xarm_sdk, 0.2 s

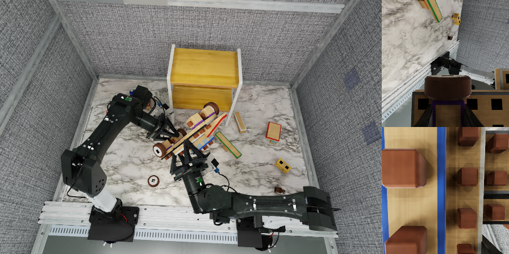R 167 28 373, 91 39 15, -8 52 -85, 63. L 261 64 255, -22 -84 -49, 8 -52 85, 31. Camera -91 0 981, 48 0 -88, 4 -100 2
right.set_servo_cartesian([166.9, 28.0, 372.9, -79.7, 30.0, -61.7])
right.set_gripper_position(581)
left.set_servo_cartesian([260.9, 64.2, 254.9, 120.1, 10.5, -8.6])
left.set_gripper_position(285)

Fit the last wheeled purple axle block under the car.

right.set_servo_cartesian([164.2, 32.1, 384.6, -77.9, 33.6, -58.4])
right.set_gripper_position(204)
left.set_servo_cartesian([253.2, 61.3, 250.6, 119.7, 13.3, -9.2])
left.set_gripper_position(0)
